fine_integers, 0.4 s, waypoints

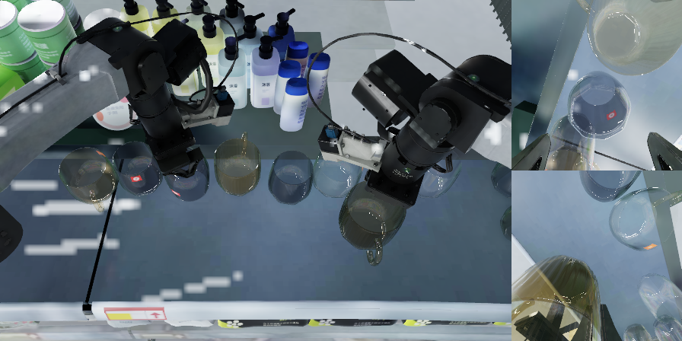R 264 -203 177, 10 4 -99, 90 -44 7, 9. L 360 119 129, 3 -11 -99, -91 -42 2, 92. Camera -6 -1 709, 49 -2 -87, -1 -100 2
26378,-20289,17726,26412,16557,1612,855,35967,11858,12904,25776,-16442,1323,9151

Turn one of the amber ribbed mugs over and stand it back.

28453,-26954,19214,26301,16900,1796,0,35548,11919,11960,25980,-16689,963,9220
